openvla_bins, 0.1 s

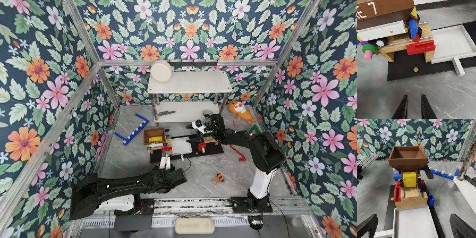R 59 91 877, -97 13 18, 1 -80 61, 94. L -77 246 803, -9 -23 97, 99 9 11, 19. Camera 908, 0 -63 -78

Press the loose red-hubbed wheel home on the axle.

118 133 133 126 127 124 255 128 128 128 128 128 128 55
